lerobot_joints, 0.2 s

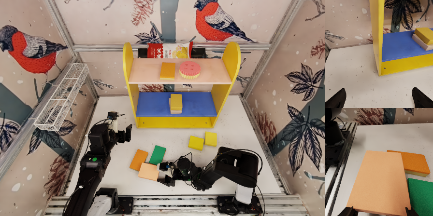R joints 65 108 26 59 -16 -8, 135 87 51, 13 91 -39, 99 -14 0, 58. L joints -4 44 37 -13 9 3, 306 261 257, 91 -19 -37, -20 -98 0, 93. Camera -122 57 898, 64 0 -77, 0 -100 -1
{"right_j1.pos": 64.6, "right_j2.pos": 108.3, "right_j3.pos": 25.7, "right_j4.pos": 59.4, "right_j5.pos": -16.0, "right_j6.pos": -8.0, "right_grip.pos": 62, "left_j1.pos": -3.5, "left_j2.pos": 44.4, "left_j3.pos": 37.3, "left_j4.pos": -13.4, "left_j5.pos": 9.0, "left_j6.pos": 2.7, "left_grip.pos": 99}

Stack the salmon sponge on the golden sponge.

{"right_j1.pos": 63.3, "right_j2.pos": 95.1, "right_j3.pos": 25.6, "right_j4.pos": 44.4, "right_j5.pos": -6.6, "right_j6.pos": -4.6, "right_grip.pos": 18, "left_j1.pos": -3.5, "left_j2.pos": 44.4, "left_j3.pos": 37.3, "left_j4.pos": -13.4, "left_j5.pos": 9.0, "left_j6.pos": 2.7, "left_grip.pos": 100}
